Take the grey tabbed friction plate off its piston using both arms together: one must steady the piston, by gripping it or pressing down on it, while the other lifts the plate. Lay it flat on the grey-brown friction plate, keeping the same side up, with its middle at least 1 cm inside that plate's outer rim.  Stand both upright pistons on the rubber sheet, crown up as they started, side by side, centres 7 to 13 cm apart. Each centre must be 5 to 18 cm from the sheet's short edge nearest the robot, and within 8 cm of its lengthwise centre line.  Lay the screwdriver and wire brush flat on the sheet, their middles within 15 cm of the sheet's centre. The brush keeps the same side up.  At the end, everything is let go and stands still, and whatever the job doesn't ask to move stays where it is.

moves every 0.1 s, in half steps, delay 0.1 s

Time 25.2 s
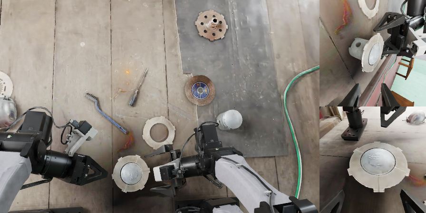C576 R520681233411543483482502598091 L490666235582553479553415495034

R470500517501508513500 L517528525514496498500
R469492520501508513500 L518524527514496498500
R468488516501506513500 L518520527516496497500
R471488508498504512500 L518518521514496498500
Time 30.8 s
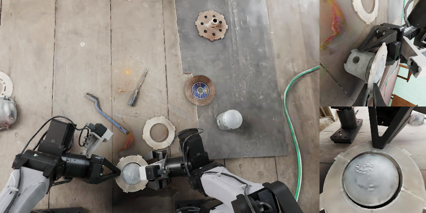C576 R511685234409539486486501599057 L500673235585550483549413492008

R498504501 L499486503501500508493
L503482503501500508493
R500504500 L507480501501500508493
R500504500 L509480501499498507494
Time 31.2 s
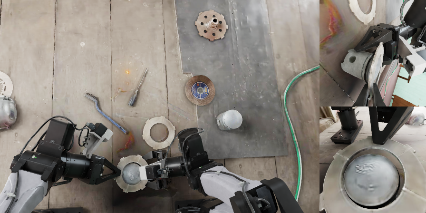C576 R510685234409538486485501599057 L500671235584551484550414490007

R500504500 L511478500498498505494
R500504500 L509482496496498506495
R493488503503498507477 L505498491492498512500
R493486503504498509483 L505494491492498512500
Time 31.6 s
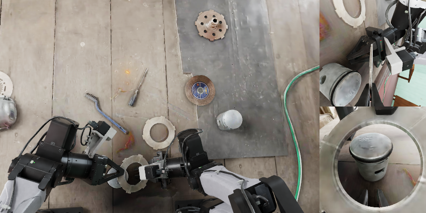C576 R511688234410541486486503599010 L503665236586550485548413488003

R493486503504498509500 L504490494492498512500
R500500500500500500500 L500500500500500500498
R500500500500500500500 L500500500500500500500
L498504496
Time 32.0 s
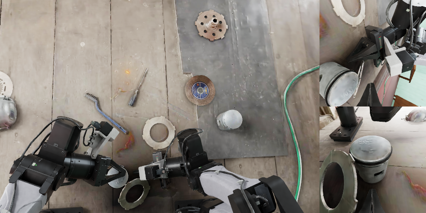C576 R511687234409540486486502599000 L504664236584552484551415488000

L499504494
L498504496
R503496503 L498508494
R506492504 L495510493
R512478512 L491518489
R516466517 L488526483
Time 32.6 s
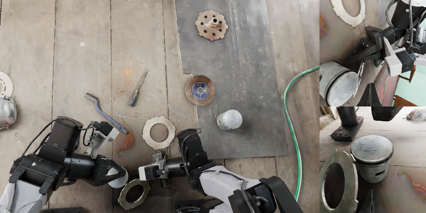C576 R511687233410541485485503599000 L504664236584552484551415488000

R524448520 L486532478
R528438510 L485532480
R527442491492494492500 L488524488
R521448473487490486500 L490518491
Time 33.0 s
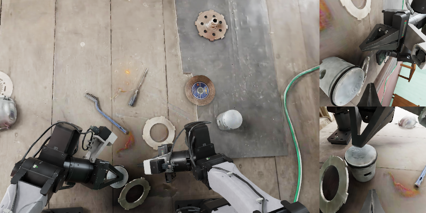C576 R513679240409541489487497599000 L502668232583553482552415490000

R514472452484486472500 L494512496
R510494443483486460500 L495508498
R511516439486486447500 L495506498
R515528444488490442500 L495506498
